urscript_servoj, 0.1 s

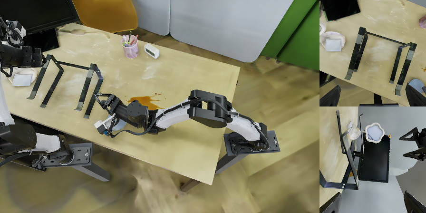R joints 79 138 88 54 22 -101, 183 226 159, 54 84 6, -17 4 98, 87. L joints 12 78 99 -84 7 11, 279 441 307, 48 -2 -88, -1 -100 1, 92. Camera -234 -3 955, 42 -1 -91, -6 -100 -2
servoj([1.3849, 2.4125, 1.5306, 0.9341, 0.3911, -1.7610]) # right
rq_move(14) # right
servoj([0.2121, 1.3582, 1.7231, -1.4617, 0.1252, 0.1965]) # left
rq_move(0) # left

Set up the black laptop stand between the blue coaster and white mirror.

halt
